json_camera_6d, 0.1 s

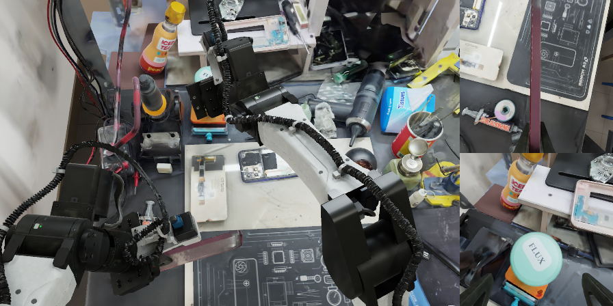R -26 -136 849, -33 -30 89, 90 -39 20, 94. L -104 165 673, 51 28 82, 29 84 -47, 8. Camera 811, 0 -47 -88
{"right": {"position": [-0.026, -0.136, 0.849], "rotation": [-0.289, -0.869, -0.402, 0.900, -0.390, 0.196], "gripper": 0.094}, "left": {"position": [-0.104, 0.165, 0.673], "rotation": [0.812, -0.472, -0.343, 0.290, 0.836, -0.465], "gripper": 0.008}}

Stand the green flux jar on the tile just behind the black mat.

{"right": {"position": [-0.026, -0.132, 0.852], "rotation": [-0.291, -0.875, -0.388, 0.901, -0.387, 0.198], "gripper": 0.094}, "left": {"position": [-0.105, 0.179, 0.665], "rotation": [0.800, -0.510, -0.315, 0.297, 0.794, -0.531], "gripper": 0.000}}
